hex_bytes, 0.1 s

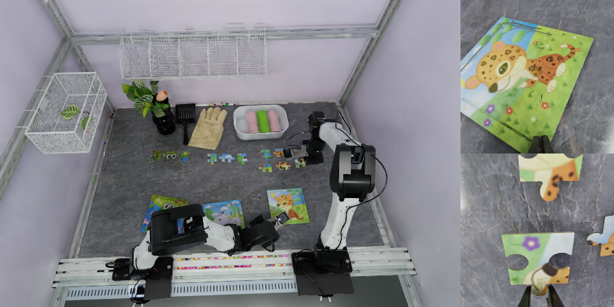R 322 927 545, 1 100 3, -5 -3 100, 11. L 167 952 290, 65 58 50, 52 14 -84, 0. Camera 970, 0 85 53, 100 0 0

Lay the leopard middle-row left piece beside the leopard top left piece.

7E682B83B800800800F4B800800800800800800FFF
